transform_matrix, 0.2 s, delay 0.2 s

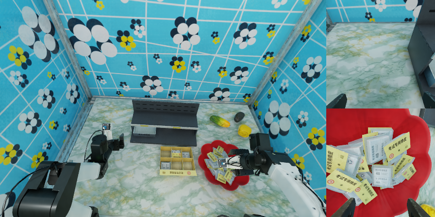R 257 -285 104, 36 20 -91, 92 10 39, 64. L 388 304 82, 92 2 -40, 3 -100 1, 93. Camera -51 45 797, 67 0 -74, 3 -100 3
right matrix: -0.165 0.917 0.362 0.257 0.975 0.096 0.200 -0.285 0.149 0.386 -0.910 0.104; gripper: 0.064
left matrix: 0.401 0.026 0.916 0.388 0.020 -1.000 0.019 0.304 0.916 0.011 -0.401 0.082; gripper: 0.093

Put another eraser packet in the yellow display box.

right matrix: -0.178 0.913 0.368 0.261 0.972 0.104 0.211 -0.284 0.155 0.395 -0.906 0.095
left matrix: 0.400 0.024 0.916 0.389 0.020 -1.000 0.018 0.304 0.916 0.011 -0.401 0.082
